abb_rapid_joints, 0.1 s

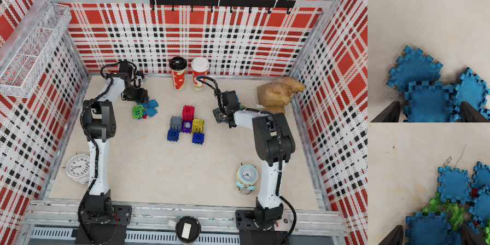R joints 16 119 72 -3 7 -14, 500 -176 28, 65 7 -76, 38 -89 24, 63. L joints -2 142 123 -51 16 10, 557 237 29, 31 -28 -91, -29 -94 19, 64. Camera -169 -8 942, 54 2 -84, 4 -100 0
T_ROB_R: MoveAbsJ [16.2,119.0,72.2,-2.8,6.8,-14.3], vmax, fine, tool0;
T_ROB_R: g_MoveTo 62.5;
T_ROB_L: MoveAbsJ [-1.9,142.5,123.1,-51.0,15.7,10.5], vmax, fine, tool0;
T_ROB_L: g_MoveTo 63.7;

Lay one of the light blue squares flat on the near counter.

T_ROB_R: MoveAbsJ [15.9,119.2,71.4,-2.3,6.1,-13.8], vmax, fine, tool0;
T_ROB_R: g_MoveTo 62.6;
T_ROB_L: MoveAbsJ [-1.9,142.5,122.7,-50.5,15.1,10.4], vmax, fine, tool0;
T_ROB_L: g_MoveTo 63.0;
